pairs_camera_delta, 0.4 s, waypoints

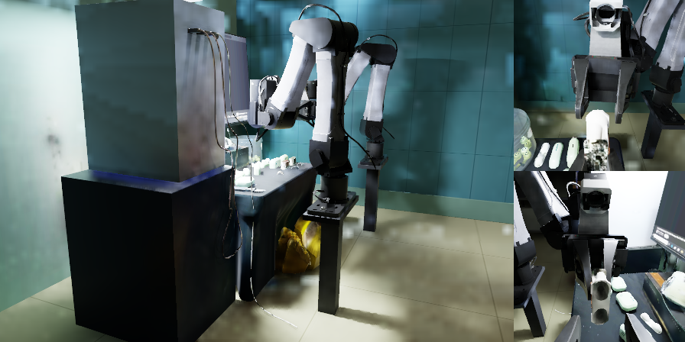R 109 -192 1290, -51 18 -84, -86 -11 49, 36. L 82 -174 1239, 43 -16 89, 90 6 -43, 15. Camera 270, 0 -98 -21

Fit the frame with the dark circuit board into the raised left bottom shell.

R: position x=-2 y=+3 z=+1 rotation rx=+0.0 ry=+0.4 rz=-0.7 grip=+1 | L: position x=-1 y=-3 z=+1 rotation rx=+0.4 ry=-0.3 rz=+0.3 grip=-5
